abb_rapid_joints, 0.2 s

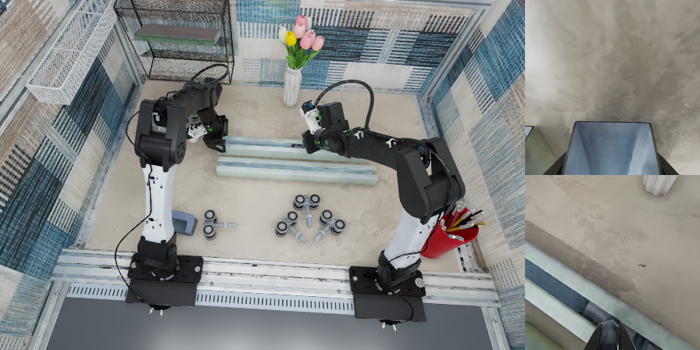R joints 27 104 64 -6 -2 -3, 426 -83 91, 59 35 -73, 51 -86 0, 11. L joints -9 128 100 -58 14 -99, 428 196 27, 0 -25 -97, 100 0 -1, 55. Camera -191 41 877, 51 1 -86, 6 -100 2
T_ROB_R: MoveAbsJ [26.5,104.4,64.3,-6.0,-2.4,-3.3], vmax, fine, tool0;
T_ROB_R: g_MoveTo 11.1;
T_ROB_L: MoveAbsJ [-8.7,128.3,99.5,-58.0,14.1,-99.1], vmax, fine, tool0;
T_ROB_L: g_MoveTo 55.2;

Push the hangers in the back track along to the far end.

T_ROB_R: MoveAbsJ [25.9,102.7,62.5,-5.7,-2.0,-3.8], vmax, fine, tool0;
T_ROB_R: g_MoveTo 0.0;
T_ROB_L: MoveAbsJ [-8.9,128.6,99.1,-57.8,13.6,-99.2], vmax, fine, tool0;
T_ROB_L: g_MoveTo 45.2;
